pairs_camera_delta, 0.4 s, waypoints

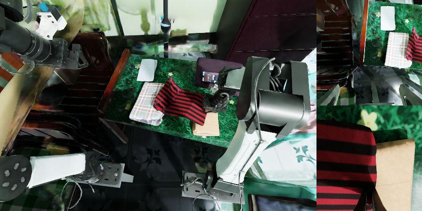R 239 24 711, -14 45 88, 94 35 -3, 9. L -270 -131 441, 11 3 99, 99 8 -11, 95. Camera 686, -5 -49 -87

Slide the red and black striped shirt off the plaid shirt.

R: position x=+71 y=+11 z=-33 rotation rx=+0.0 ry=+1.2 rz=-0.3 grip=-9 | L: position x=+72 y=+18 z=+67 rotation rx=+1.2 ry=-11.5 rz=+6.7 grip=-21
